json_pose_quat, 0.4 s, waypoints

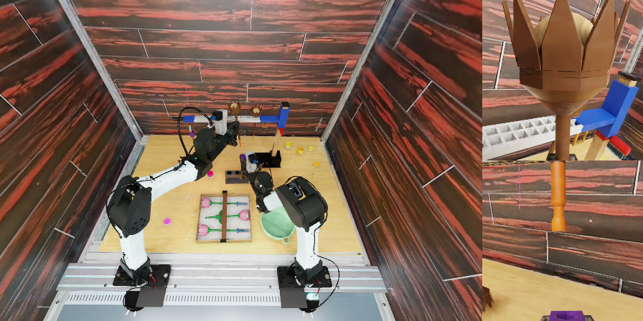R 452 -71 182, 90 42 12, 42 -91 3, 20. L 492 -38 346, 82 -55 12, -56 -78 26, 7. Camera -112 -47 859, 63 -2 -78, 0 -100 2
{"right": {"position": [0.452, -0.071, 0.182], "rotation": [0.152, -0.644, -0.152, -0.734], "gripper": 0.020}, "left": {"position": [0.492, -0.038, 0.346], "rotation": [0.311, 0.655, -0.108, 0.680], "gripper": 0.007}}

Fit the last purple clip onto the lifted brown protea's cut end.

{"right": {"position": [0.452, -0.063, 0.213], "rotation": [0.159, -0.624, -0.149, -0.751], "gripper": 0.000}, "left": {"rotation": [0.313, 0.652, -0.110, 0.682], "gripper": 0.000}}
